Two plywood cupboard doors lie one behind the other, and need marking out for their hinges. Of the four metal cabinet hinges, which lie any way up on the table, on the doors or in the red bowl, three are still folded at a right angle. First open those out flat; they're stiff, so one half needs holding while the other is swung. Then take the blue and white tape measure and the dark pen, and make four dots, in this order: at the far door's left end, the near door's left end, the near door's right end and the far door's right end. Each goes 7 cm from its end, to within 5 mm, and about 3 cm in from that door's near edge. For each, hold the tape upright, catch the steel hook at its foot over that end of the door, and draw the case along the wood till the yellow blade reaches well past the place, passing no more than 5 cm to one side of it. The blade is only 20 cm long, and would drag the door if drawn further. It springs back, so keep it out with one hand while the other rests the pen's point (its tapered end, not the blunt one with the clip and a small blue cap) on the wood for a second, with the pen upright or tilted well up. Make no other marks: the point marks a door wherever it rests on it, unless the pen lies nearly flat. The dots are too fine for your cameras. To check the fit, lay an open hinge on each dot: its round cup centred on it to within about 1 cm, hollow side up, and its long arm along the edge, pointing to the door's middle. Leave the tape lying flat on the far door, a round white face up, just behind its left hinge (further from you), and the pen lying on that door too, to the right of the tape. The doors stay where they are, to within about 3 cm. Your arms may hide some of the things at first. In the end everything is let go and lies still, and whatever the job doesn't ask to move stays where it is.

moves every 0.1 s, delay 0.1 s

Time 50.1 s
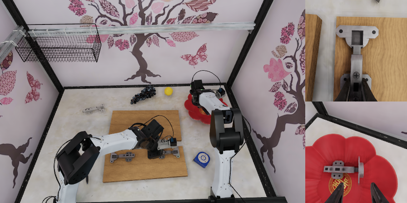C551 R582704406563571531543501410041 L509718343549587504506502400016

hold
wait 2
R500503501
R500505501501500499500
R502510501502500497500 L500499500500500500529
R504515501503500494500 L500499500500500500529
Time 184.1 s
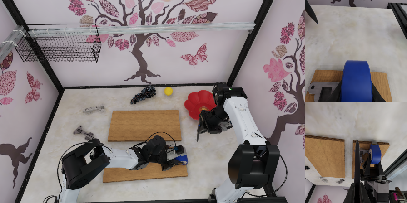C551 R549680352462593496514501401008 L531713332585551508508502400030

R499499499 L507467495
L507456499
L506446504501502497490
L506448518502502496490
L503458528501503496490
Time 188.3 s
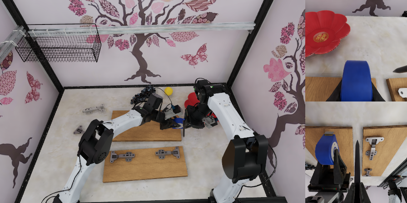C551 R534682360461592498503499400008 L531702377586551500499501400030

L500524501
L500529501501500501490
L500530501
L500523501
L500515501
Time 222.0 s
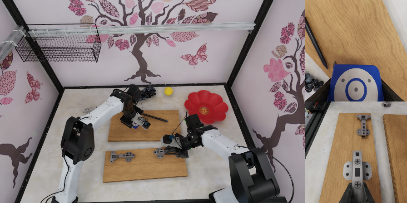C551 R510701337423564494492499600016 L473709383515598516442522421064

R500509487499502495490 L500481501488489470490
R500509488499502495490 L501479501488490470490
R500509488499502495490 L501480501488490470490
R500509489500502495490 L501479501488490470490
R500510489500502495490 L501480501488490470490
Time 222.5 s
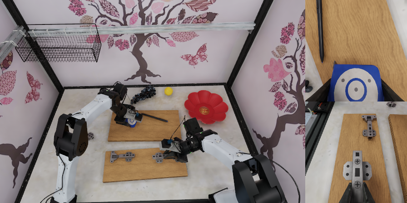C551 R509702331424564493491501600016 L467710385542591505465521409064

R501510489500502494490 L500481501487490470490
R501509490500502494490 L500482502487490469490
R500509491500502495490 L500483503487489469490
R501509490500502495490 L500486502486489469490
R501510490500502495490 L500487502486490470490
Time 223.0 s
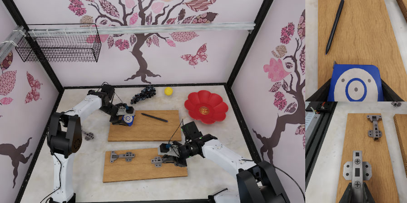C551 R508702326425566492491501600016 L463709387565576502485515402064

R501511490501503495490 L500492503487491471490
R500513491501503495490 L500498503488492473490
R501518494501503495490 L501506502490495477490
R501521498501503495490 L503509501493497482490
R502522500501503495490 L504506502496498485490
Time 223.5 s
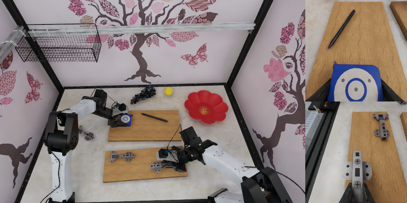C551 R507704321426566492490502600016 L461712388580561502500504400064

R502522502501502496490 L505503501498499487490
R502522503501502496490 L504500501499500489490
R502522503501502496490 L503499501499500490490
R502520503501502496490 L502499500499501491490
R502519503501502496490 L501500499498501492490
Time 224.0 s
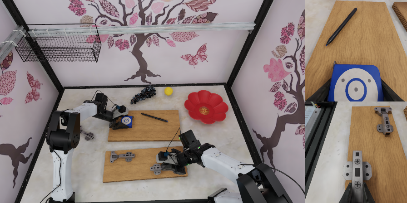C551 R507709321426567492491502600016 L461717389583555503502503400064

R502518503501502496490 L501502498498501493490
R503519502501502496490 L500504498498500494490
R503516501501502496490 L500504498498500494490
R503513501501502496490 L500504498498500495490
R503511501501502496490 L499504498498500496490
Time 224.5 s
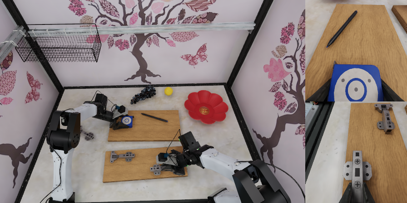C551 R506712321426567493492501600016 L462717389585552503502503400064

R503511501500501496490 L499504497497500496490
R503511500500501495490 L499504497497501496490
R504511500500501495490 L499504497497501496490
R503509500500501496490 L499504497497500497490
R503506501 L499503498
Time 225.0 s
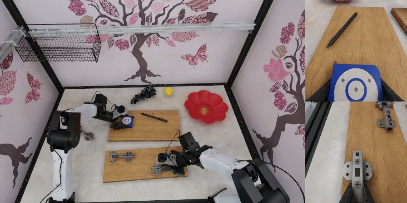C551 R507713321427568494492501600016 L462718389587550503502502400064

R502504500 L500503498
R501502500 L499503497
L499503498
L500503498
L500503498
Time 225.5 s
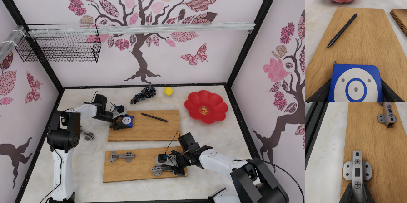C551 R507715321428570494493501600016 L462718389587549503502502400064

L500503498
L500503498
L500503498
L500503498
L500503498
R499500500 L500502498
R499501500 L499501498
R499503500 L500501498
R499505500500500501490 L500500498
R499506500 L499499498
R499505501 L499499498
R499502502
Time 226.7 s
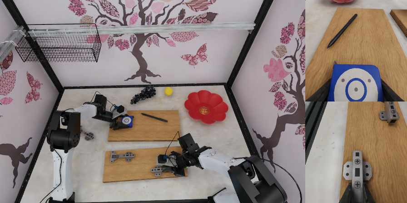C551 R507717321429570494493501600016 L462718389587548503502502400064

R499500502 L500499498
L500499498499500501529
L500499498499500501529
L500499499500500501525
L501494503
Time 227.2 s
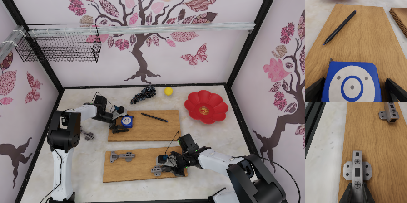C551 R507717322428570494493501600016 L461719388587550502502499400091

L502492504503501499500
L501492504503501499500
R499499499500499501529 L501492504
R499499499500499501529 L501492504
R499499499500499501524 L501492505503500499500
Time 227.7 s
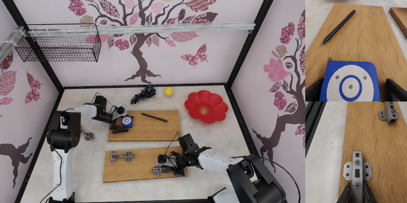C551 R507717322428569494493501600031 L461719387587550501502499400091

L501493505503500499500
L501494504
L501494504
L501495503
L501496502
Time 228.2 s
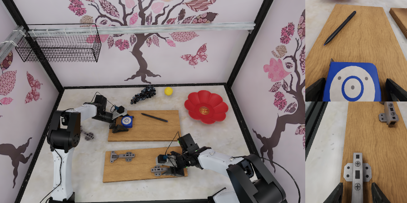C551 R507717322427568494492501600044 L461719388587550501502499400091

L501496501
L501496501
L500496501
L500497500
L500497500
L500497500
L500497500
L500497500
L500497500
L500498500
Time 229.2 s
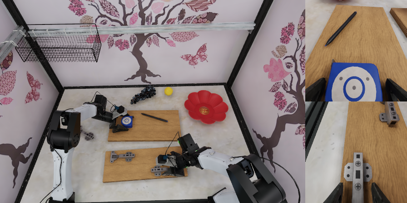C551 R507717321428569494492501600044 L461718388587550502502500400091

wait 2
L497497499
L494495499
R503498501 L489486499
R504497501 L483477500
R507491501 L478466500499499500500
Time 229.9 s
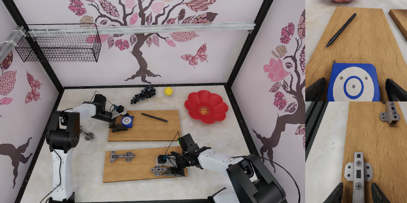C551 R507717321428569493492501600044 L460716388587550502502501400091

R509484502 L476460498498498500500
R510473503 L478466494494496501500
R509464504502499502500 L480474491491493502500
R507460503502498502500 L482489490486489503500
R506461500 L481499491482484504500
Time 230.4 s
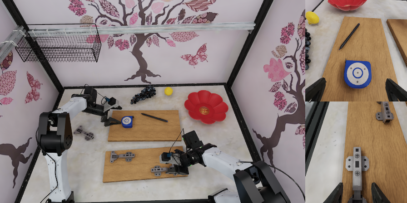C551 R511712322429570495493501600044 L453701389587549507507501400091

R501468498 L479509491478481505500
R497475499 L476515494477479506500
R490484501 L476516498478477507500
R485488504500500500500 L475515498478477508500
R481491505 L476514499480477508500
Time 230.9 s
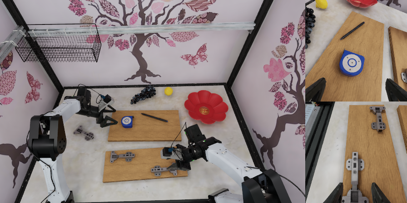C551 R512703323429570494492501600044 L447700386584554513528479406091

R480494509 L477513500481478508500
R480495514502502499500 L476515499480477508500
R479495516503502499500 L475515498479477508500
R479494517504503499500 L474516497479476508500
R478494518504503499500 L474515497479476508500
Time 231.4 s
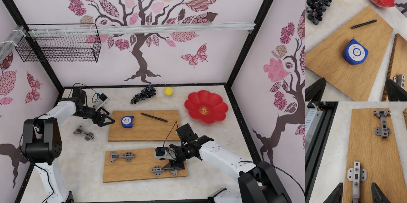C551 R505703323430570489490505599044 L441700385576561520551461423091

R479494517504503499500 L474515496479476508500
R479493518505503499500 L474515496480477508500
R479493517505503499500 L474516494479477508500
R478494517505503500500 L473517492478476508500
R477494517505503500500 L473517491477476508500
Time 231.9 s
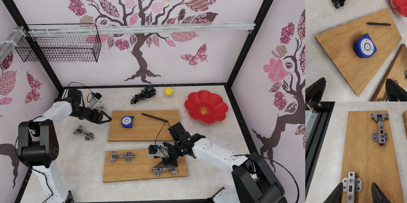C551 R499704325431572490490505599044 L435701385569569524568452445091

R477494517504503500500 L473516491476476508500
R476493518505503500500 L473516491476476508500
R476492518505503500500 L472513492477476509500
R477493517505502500500 L472511494479476509500
R477493517504502500500 L472512494479477509500
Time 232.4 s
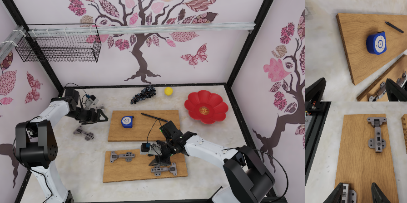C551 R491704328433573490490504599044 L427703382558578522581445481091

R477494517504502500500 L472513493479477509460
R476494516504503500500 L472513493478477509460
R476494515505503500500 L472515492477476509471
R475493515505502500500 L471518491476476509492
R475493516505502500500 L471523490474476508500
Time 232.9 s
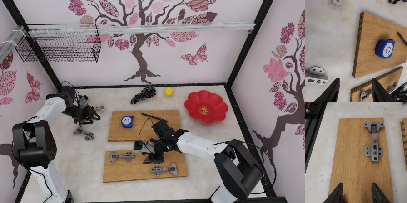C551 R484705330434575490490505599044 L421701381548585520585449512046

R475493517505503500500 L471525488473476508500
R476493515504503500500 L471525487473476508500
R477494514504503500500 L473522486474477508500
R476494515504502500500 L473521486474477508500
R476494515504502500500 L472521486474477508500
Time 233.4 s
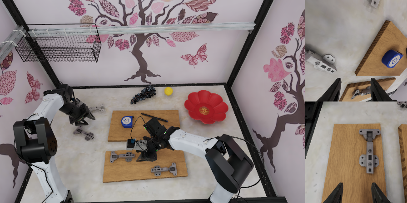C551 R477705333435576491490504599044 L414702381541590512579458544044

R476494514504502500500 L472522484473477509500
R477495513504502500500 L472522483473478508500
R483495510503502500500 L478521483477483507500
R484495510503503500500 L479520483478485507500
R485495509503503500500 L481519483479486507500
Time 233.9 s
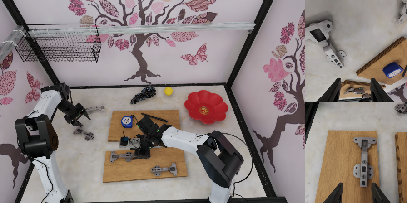C551 R470705336436576491490503599044 L407703380536593503567472569044

R484495509503502500500 L481518485479486507500
R487495508503502500500 L483518485482489506500
R488495508503502500500 L483518484482489506500
R489495508503502500500 L482518483482489506500
R488495508 L483518485483491506500
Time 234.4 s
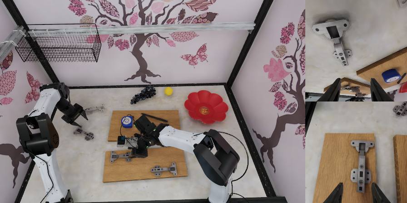C551 R468705337436577492491503600044 L405704379534594497558482579044

R490495507 L484519485483492505500
R491495506 L486518485484493505500
R492495505 L488518485486495504500
R493495506 L489517485487497504500
R493495506 L490517486489498504500
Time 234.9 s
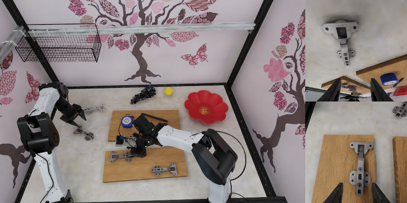C551 R466705337436577492491502600044 L402704378533594493551488585044

R493495506 L490517487489498504500
R494496505 L490517488490499504500
R496497503 L491515489491499503500
R498499502 L494509492494500503500
R499499502 L497502496497500502500
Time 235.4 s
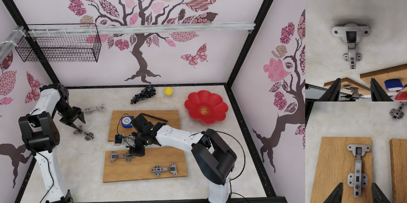C551 R465704338436577494492501600044 L401708376532594487549496587044

R499499501
R498499501
hold
hold
hold
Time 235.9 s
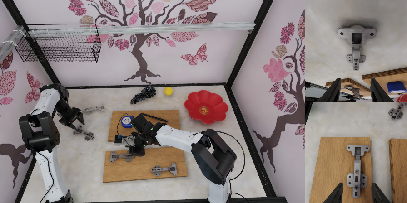C551 R464704339436577495492500600044 L399708375530594484549499587044

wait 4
R499503500 L501504500
R499505500 L501508500
R496513499499501500500 L502518499
R495520498499502501500 L503527498
R493526497499503501500 L503533498500499500500
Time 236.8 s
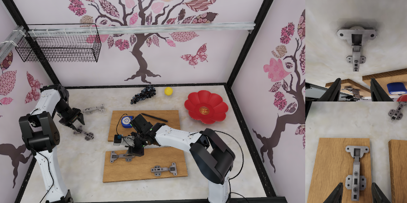C551 R463705339436577495492500600044 L399709375530594484549499587044

R493531497499503500500 L503534501
R492530498499503500500 L504531503503499500500
R491527499499503500500 L506528503
R494520499 L506521504
R496515499 L505516504
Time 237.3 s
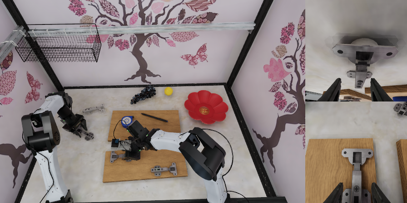C551 R458715338435576496494501600044 L401720372530594482548501588044

R500510499 L504511503
R502507499 L503508501
R504507499 L503507500
R504507498 L503506500
R505507498 L503506499
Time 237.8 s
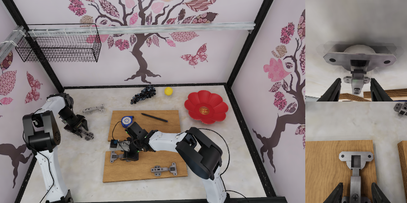C551 R457716339434575497495500600044 L401722373530594484548500588044

R505507497 L503506499
R505507497 L503504499500500499460
R505506497 L503502501500500499460
R503504498 L502501501500500499477
R501501499 L501501500500500500485
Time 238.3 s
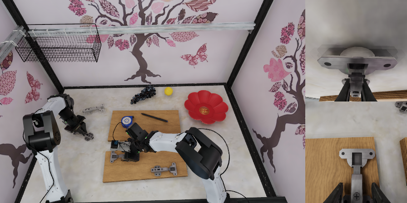C551 R458718338435576497496501600044 L401723373530594484548499588015

L501501500500500500485
L501501500500500500485
R500500500500500500460
R500500500500500500460
R500500500500500500477
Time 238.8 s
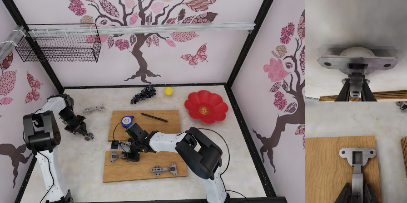C551 R458718338435576497496501600024 L401723373530594484548499588015

R500500500500500500486
R500500500500500500486
R500500500500500500486
R500499500 L501499500
R500498500 L501496500
R500490500 L501485500
R500481500 L501475500
R501468498 L508462499500499500490
R501455497 L514450499500497500490
R501450494 L525450497501493500490
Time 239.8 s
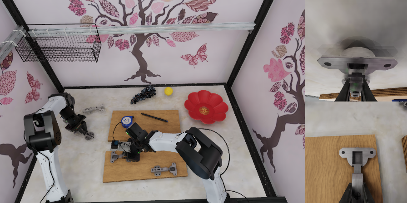C551 R459718337437577496496503600016 L403721374530594483548500588015

R499447493503499504490 L534451495502490501490
R498455495503499505490 L528457495503491501490
R499467493502499505490 L531466494502489501490
R500475492502500505490 L532475495501487501490
R501478488502500505490 L536480496502485501490
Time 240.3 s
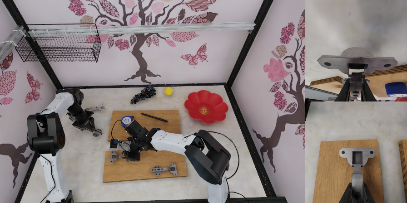C551 R460709334437578495496503600016 L417713373530594485542501591016

R501478490503499505490 L527479500504488501490
R499478491503499506490 L530477504506488501490
R499478493504500507490 L532476506506486501490
R500479490504500507490 L536477504506485501490
R499479492504500507490 L528478504505487501490
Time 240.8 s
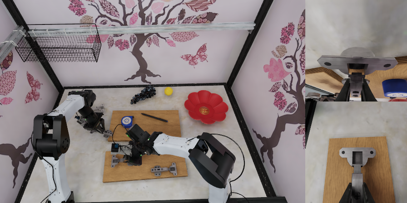C551 R462709329438578493495505600016 L431713371530595486531504595016

R497477493504500507490 L531477504506487500490
R497478493504500508490 L532477505506486500490
R499479491504500507490 L536477504506485501490
R498479493504500507490 L528476505506487500490
R497480493504500507490 L530478505506487501490
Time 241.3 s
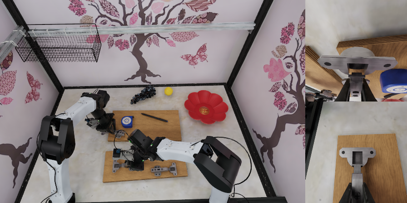C551 R464710323437578493494505600016 L447712370529595490520504598016

R497482493504500508490 L530480506506486501490
R498484492504500507490 L530481506506486501490
R496483495504500507490 L520481507506489501490
R494485498504500508490 L516485508506490500490
R494488500504500508490 L511489510506490500490
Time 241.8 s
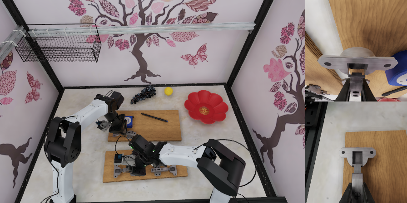C551 R466711319437577492493505600016 L460712368529596493511504599016

R495491500504500507490 L510492510506491500490
R494488501504500507490 L506492509505493501490
R492489502504500507490 L504494508505495501490
R492491503504500507490 L501497508505496501490
R493493503503500506490 L498499508504497501490
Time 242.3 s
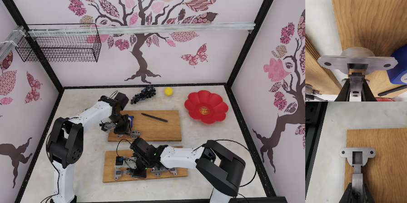C551 R467714317436576493493504600016 L465713369529596497503502600016

R493495503503500506490 L497500508504497501490
R493497504503500505490 L498500508504498500490
R493496503502500505490 L497499508503498500490
R494497503502500504490 L497499507503499501490
R494498503502500504490 L497499508503499500490
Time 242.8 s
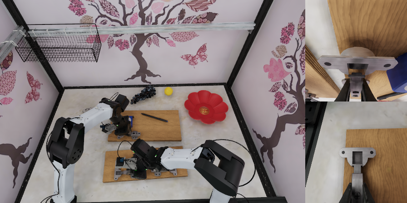C551 R466715317434575494493502600016 L465716369529596498501501600016

R494497503502500504490 L497498507503499500490
R495496503502500503490 L496497506503499501490
R495493503502500503490 L496495506
R494492503502500503490 L496494507503499501490
R494492503502499503490 L496494506
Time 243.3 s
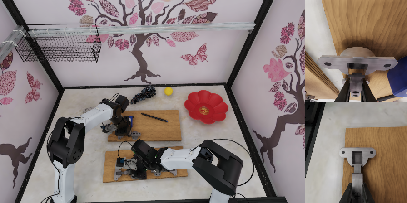C551 R466717317434575494494502600016 L465717369529596499501501600016

R494492503502499504490 L496494506
R495492503502499503490 L497494506
R495493502501500503490 L498493505
R497494501 L499493504
R497494501 L500493504
R497495501 L501493503
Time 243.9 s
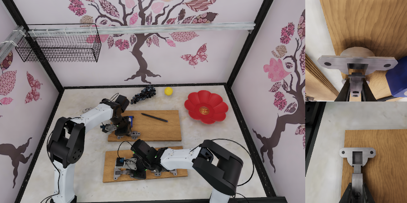C551 R465716318433574495494501600016 L465717370528596500501500600016

R498495501 L501493503
R498496501 L501494502
R498496501 L501495501
R498496501 L500496500
R498496500 L500496500
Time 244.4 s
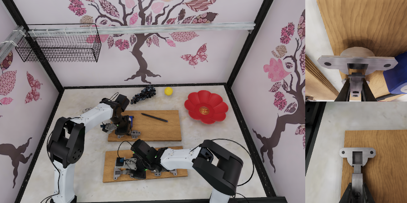C551 R465716318433574495494501600016 L465717370528596501501499600016

R499496500 L500497500
R499497500 L500497500
R500498500 L500497500
R500498500 L500498500
hold
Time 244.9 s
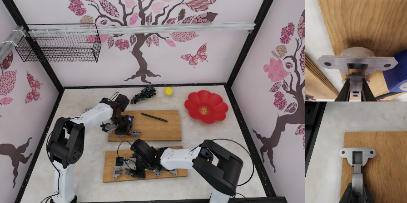C551 R465715318432573495494501600016 L465716370528596501501499600016

hold
hold
hold
hold
hold
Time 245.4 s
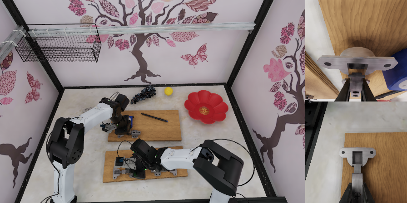C551 R465715318432573495493501600016 L465716370528596501501499600016

hold
R501501500500500499490 L499501500
R501501500500500498490 L499502500
R500502500501500497490 L498504500
R500504500501499495490 L497506500500499499490
R501506500501499495490 L497508500
R502509499501500494490 L497509500
R504511498501500494490 L497508500
R504512498501500495490 L497507500
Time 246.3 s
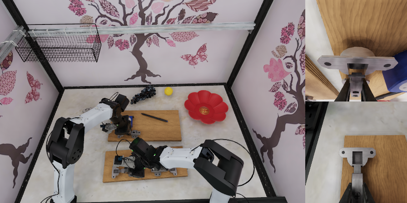C551 R464713318432573495493501600016 L465716371528596502501498600016

R503511499501500495490 L497507500
R503510500501500496490 L497507499
R503510500501500496530 L497507499499499500529
R502510500501500496530 L497506499499499500529
R502509499501499497523 L499503500500500500523
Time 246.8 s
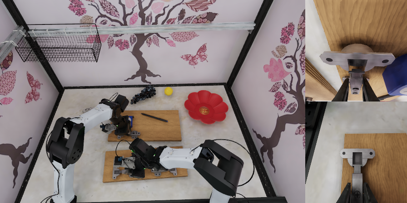C551 R464714318433574495493501600032 L465717371528596502500498600031

R503510499500500497500 L499503498
R504509499499500497500 L500502498
R504506499 L500501498
R504504498
R503501499 L500499499
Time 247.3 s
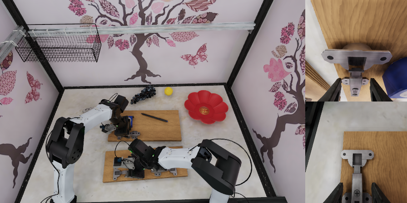C551 R464715318435576495493500600044 L464718371528596502500498600043

R506496499 L498492499
R508491500 L497486499
R513477500 L495472499
R516463502 L493459500
R512464502 L495464501
